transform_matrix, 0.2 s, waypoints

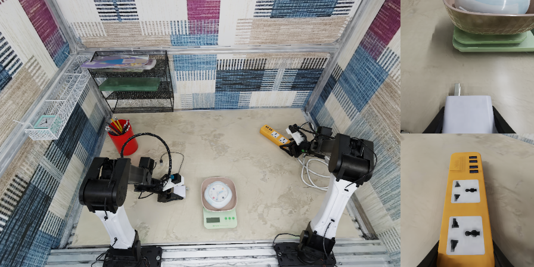R 485 -374 17, 62 52 -58, 63 -77 -2, 50. L 248 148 15, 1 -82 -57, -100 -1 0, 50. Camera -140 62 875, 64 -1 -77, -3 -100 -1
right matrix: 0.463 0.633 0.620 0.485 0.358 -0.774 0.523 -0.374 0.811 -0.021 -0.585 0.017; gripper: 0.050
left matrix: 0.010 -1.000 0.007 0.248 -0.570 -0.011 -0.822 0.148 0.822 0.004 -0.570 0.015; gripper: 0.050

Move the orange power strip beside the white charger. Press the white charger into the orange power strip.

right matrix: 0.456 0.644 0.614 0.468 0.361 -0.765 0.534 -0.344 0.814 -0.021 -0.581 0.063; gripper: 0.034
left matrix: 0.267 -0.962 0.052 0.260 -0.577 -0.203 -0.791 0.149 0.772 0.182 -0.609 0.064; gripper: 0.034
